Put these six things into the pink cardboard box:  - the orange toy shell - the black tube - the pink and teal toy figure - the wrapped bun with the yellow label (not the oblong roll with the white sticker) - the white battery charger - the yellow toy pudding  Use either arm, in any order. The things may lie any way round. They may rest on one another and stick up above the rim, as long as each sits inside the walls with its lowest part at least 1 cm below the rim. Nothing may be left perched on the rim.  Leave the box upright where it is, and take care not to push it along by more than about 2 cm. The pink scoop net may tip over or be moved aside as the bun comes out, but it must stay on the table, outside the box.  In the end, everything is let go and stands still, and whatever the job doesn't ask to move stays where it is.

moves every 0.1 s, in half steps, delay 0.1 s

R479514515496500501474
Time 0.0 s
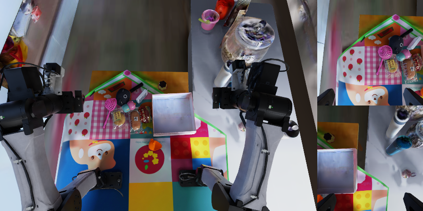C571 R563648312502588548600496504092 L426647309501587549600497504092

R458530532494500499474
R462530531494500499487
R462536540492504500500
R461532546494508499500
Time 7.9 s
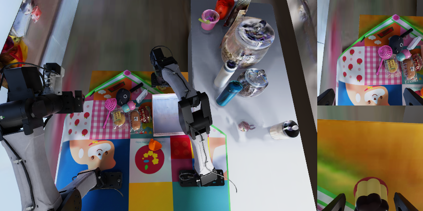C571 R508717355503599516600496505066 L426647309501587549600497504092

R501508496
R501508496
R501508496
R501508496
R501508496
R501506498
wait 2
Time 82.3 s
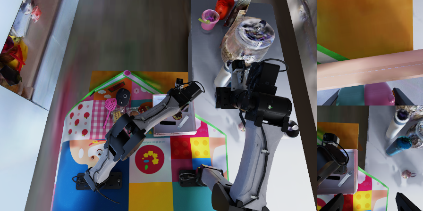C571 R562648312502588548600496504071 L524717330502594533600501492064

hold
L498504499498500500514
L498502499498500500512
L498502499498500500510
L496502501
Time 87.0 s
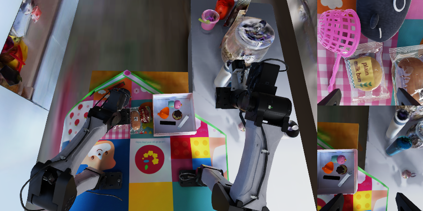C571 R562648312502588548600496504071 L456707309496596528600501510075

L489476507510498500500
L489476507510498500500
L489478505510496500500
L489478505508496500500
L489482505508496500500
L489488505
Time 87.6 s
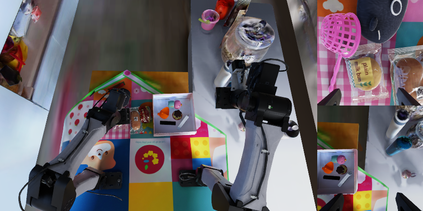C571 R562648312502588548600496504071 L456706309497595530600500510075

L489488505
L488488503
L488488503
L488488503
L488488503
L488488503
L490488502
L490486502
L489486505
L489486505
L490488502
L490486502
L490488502
L491486504
L491486504
L485502508504494501500
L482518512504490501500
L482532512504488501500
L484542512502486501500
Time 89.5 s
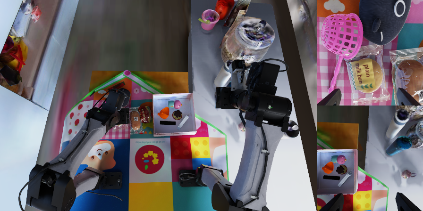C571 R562648312502588548600496504071 L455708310497595531599499511075

L488544511502486501500
L488538511504486501500
L489528513506486501500
L489516513506488501500
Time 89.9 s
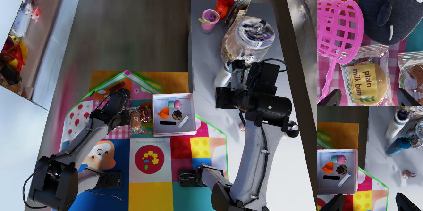C571 R562648312502588548600496504071 L455715309497595530599500513075

L491512512507490503500
L490514509505490503500
L489518507503490503500
L491520504501490504500
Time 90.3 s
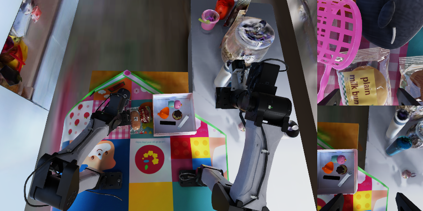C571 R562648312502588548600496504071 L455717310497595531599498514075

L491518504503490503500
L491514504503490503500
L489510505503492503500
L489504507503492503500
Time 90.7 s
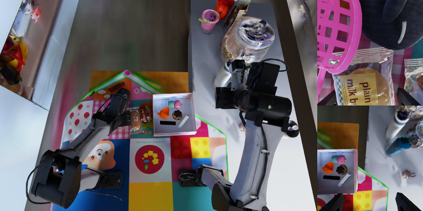C571 R562648312502588548600496504071 L455720310497595531599498515075

L489502505503492503500
L488502503501492506500
L488504501501492506500
L488502501501492506500
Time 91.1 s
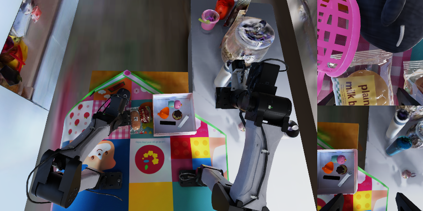C571 R562648312502588548600496504071 L455720311497595532599498515075

L488502501501492506500
L488502501501492506500
L488502501501492506500
L488502501501492506500
L488502501501494504500
L492502502
L494502501
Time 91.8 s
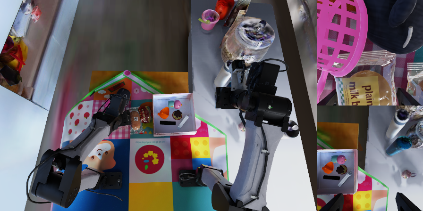C571 R562648312502588548600496504071 L454720311496595532599499517075

L494502501
L496500501
L496500501
L496500501
L496500501
L496500501
L496500501
hold
L498500500500498500460
L498500500500500500460
L500500500498500500460
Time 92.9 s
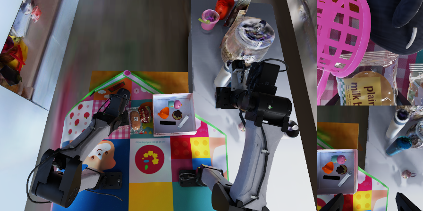C571 R562648312502588548600496504071 L454720311495594532598499518058

L500500500500500500460
L500500500500500500460
L500500500500500500460
hold
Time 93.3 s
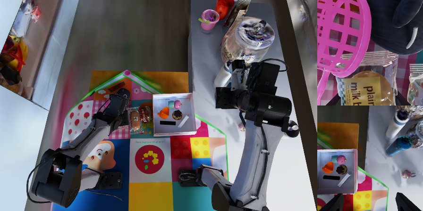C571 R562648312502588548600496504071 L454720311495594532598499518057

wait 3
L501498487
L500496473
L499490461
L499486451
L501464459
L499442471
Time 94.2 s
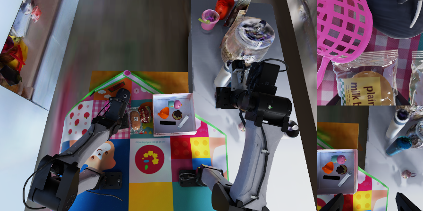C571 R563648312502588548600496504071 L454720307495594533598499518057

L499406486498502500490
L503374495
L531360499500506500490
L551370488497508503490
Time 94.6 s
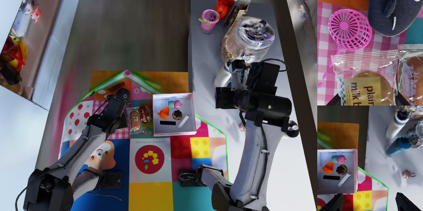C571 R563648312502588548600496504071 L455707307495594534598498518057

L571416477493508504490
L573454477489504505490
L569486480487500507490
L571490487491498506490
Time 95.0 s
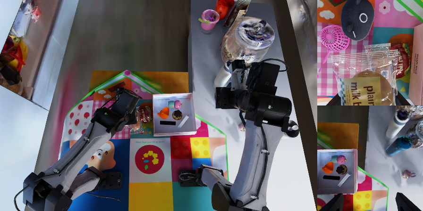C571 R563648312502588548600496504071 L469694307498594535599498511057

L575484495
L578480500500496500490
L549484501
L549486501
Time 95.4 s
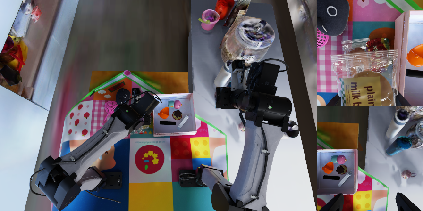C571 R563648312502588548600496504071 L483694307498594533600499509057

L556486501499498502490
L577484505
L586488500500502502490
L580494500
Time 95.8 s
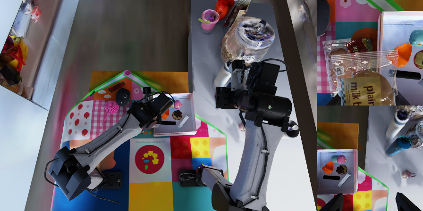C571 R563648312502588548600496504071 L494694308499594533600499508057

L576496501499500504490
L564518501
L553536500
L543548498
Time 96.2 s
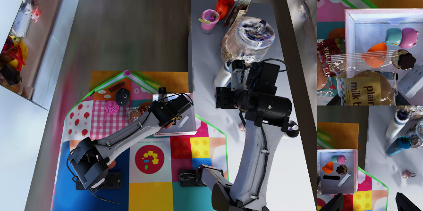C571 R563648312502588548600496504071 L507697308498594533600500506057

L533530502
L527524508
L519520510505498495490
L512526509505500497490
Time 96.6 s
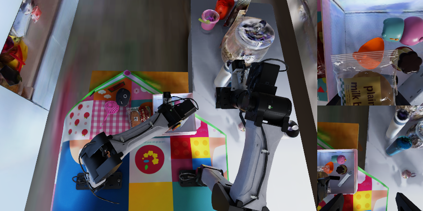C571 R563648312502588548600496504071 L511705307496595531600502507057

L505534503
L502534500
L504526501
L504522501
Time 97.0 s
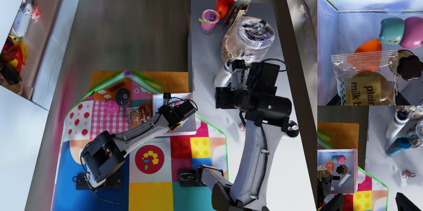C571 R563648312502588548600496504071 L512709308497595532600500508057

L502522500
L501522498
L501522498
L501516498
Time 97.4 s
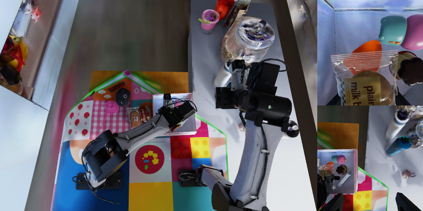C571 R563648312502588548600496504071 L513712309498595533600500508057

L500510498
L499506496
L499506496
L497506497
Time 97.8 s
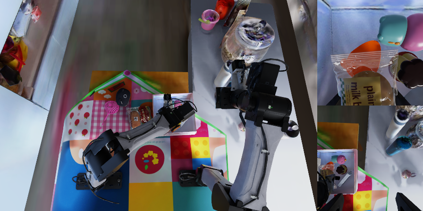C571 R563648312502588548600496504071 L513713309498594533600499508057

L497506497
L497506497
L497506497
L497506497
L497506497
L497506495
L497504497
L497502497
L495502497
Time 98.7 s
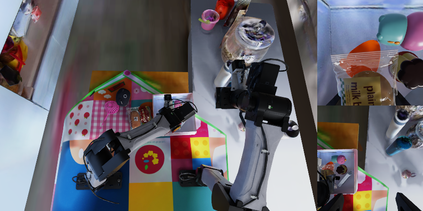C571 R563648312502588548600496504071 L513714308498594533600500507057

L497502497
L497502497
L497502497
L497502497
L495502497
L495502497
L495502497
L495502497
L497502497
L498500499
hold
L498500499500500500514
L498498500500500500512
L498500499500500500510
hold
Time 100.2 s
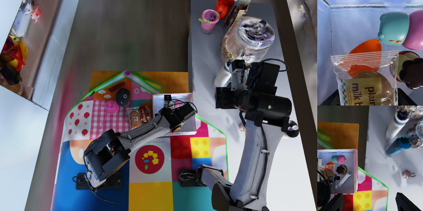C571 R563648312502588548600496504071 L513714308497594533600500507068

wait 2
L500472500
L500448500
L496408501
L493372504
L465356500
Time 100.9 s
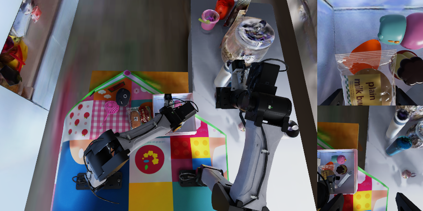C571 R563648312502588548600496504071 L513710308496595532600501507068

L437350496
L402366492
L384384494
L377400492497504503500
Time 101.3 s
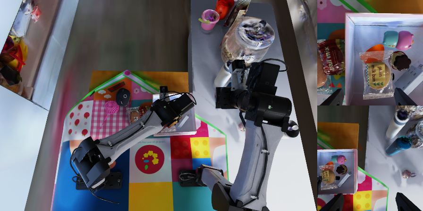C571 R563648312502588548600496504071 L506692310498594535600499510068

L377412486495508503500
L415444479493510504500
L451470475490510502500
L484490475490512500500
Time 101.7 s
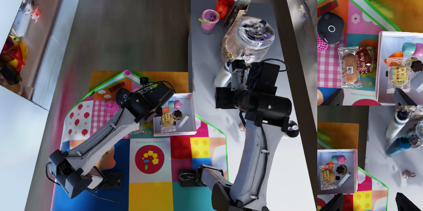C571 R563648312502588548600496504071 L490679312496593537599500512068

L493496477492510500500
L495492481493510497500
L496490482493508497500
L498488482493508496500
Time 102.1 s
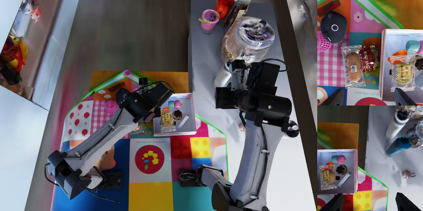C571 R563648312502588548600496504071 L489680311495593536599502511068

L498488482493508496500
L498488484495506495500
L498488484495506495500
L498488484495506495500
L498488484495506495500
L498488484495506495500
L498488484495506495500
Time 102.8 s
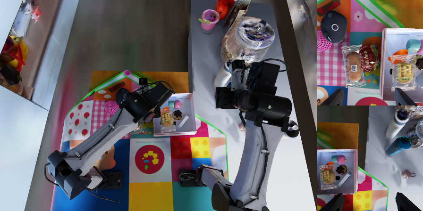C571 R563648312502588548600496504071 L488680310495594535599502510068

L499488486495506495500
L500488490497504497500
L501490494
L500492498
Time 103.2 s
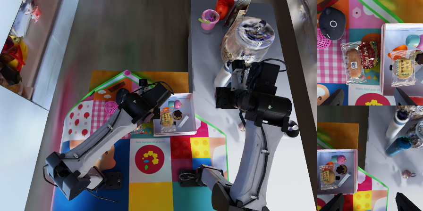C571 R563648312502588548600496504071 L488679309496594533600501508068

L500490500
L502490500
L502490500
L502490501
L502490501
L502490501
L502490501
L502490501
L502490501
L502490501
L502490501
L503492503
L503494503
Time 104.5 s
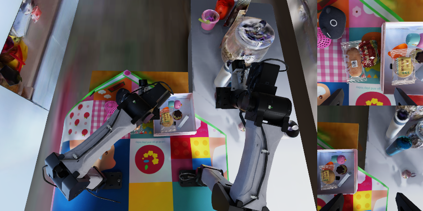C571 R563648312502588548600496504071 L488679308497595532600501508068

hold
hold
hold
hold
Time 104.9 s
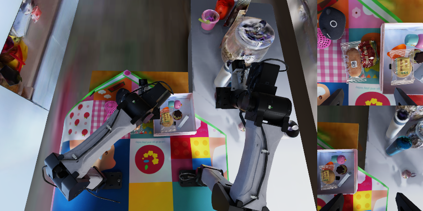C571 R563648312502588548600496504071 L489678308497594533600501508068

done
